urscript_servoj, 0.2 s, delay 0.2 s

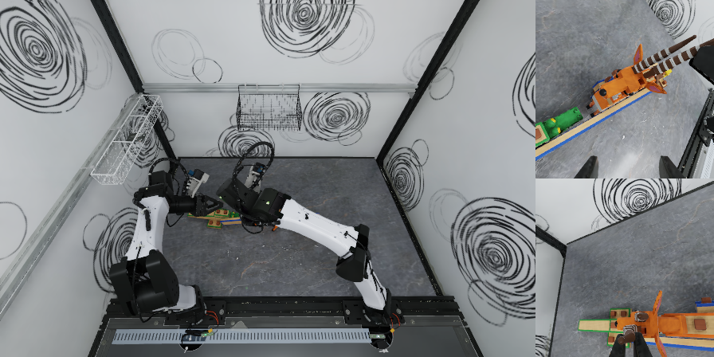R joints 65 124 133 -56 41 66, 320 140 282, 80 20 -56, -7 -90 -42, 6. L joints 16 82 71 -66 60 34, 295 237 237, 34 -81 -48, -58 -58 57, 42. Camera -126 65 886, 64 -1 -77, 0 -100 1
servoj([1.1329, 2.1633, 2.3179, -0.9821, 0.7130, 1.1556]) # right
rq_move(238) # right
servoj([0.2739, 1.4262, 1.2341, -1.1543, 1.0437, 0.5939]) # left
rq_move(138) # left

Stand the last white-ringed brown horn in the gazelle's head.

servoj([1.1338, 2.1622, 2.2856, -0.9650, 0.7156, 1.1601]) # right
rq_move(255) # right
